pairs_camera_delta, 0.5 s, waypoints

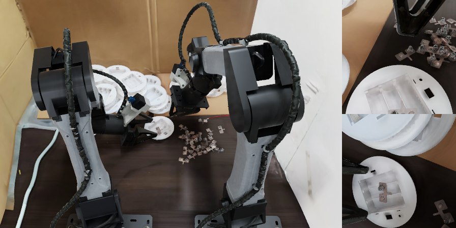R 13 -2 858, -45 51 74, 86 3 50, 21. L -59 39 885, 88 9 46, 26 73 -63, 55. Camera 719, -1 -66 -75

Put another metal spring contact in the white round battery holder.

R: position x=+109 y=-8 z=-15 rotation rx=-4.3 ry=+23.4 rz=-7.8 grip=+7 | L: position x=-4 y=+8 z=+7 rotation rx=-1.3 ry=-2.3 rz=+1.9 grip=-1
